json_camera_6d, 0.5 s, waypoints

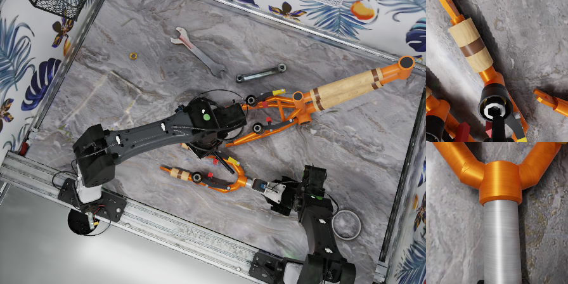R 162 145 1162, -53 -9 85, 36 -93 12, 26. L -15 9 1099, 2 24 97, 75 -65 14, 11. Camera 1181, 0 -25 -97
{"right": {"position": [0.162, 0.145, 1.162], "rotation": [-0.772, -0.366, -0.520, 0.359, -0.926, 0.119], "gripper": 0.026}, "left": {"position": [-0.015, 0.009, 1.099], "rotation": [-0.660, -0.726, 0.195, 0.751, -0.645, 0.139], "gripper": 0.011}}

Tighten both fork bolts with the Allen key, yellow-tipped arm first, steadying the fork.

{"right": {"position": [0.162, 0.145, 1.162], "rotation": [-0.772, -0.365, -0.520, 0.358, -0.926, 0.119], "gripper": 0.019}, "left": {"position": [-0.017, 0.012, 1.110], "rotation": [-0.666, -0.723, 0.181, 0.746, -0.643, 0.174], "gripper": 0.000}}
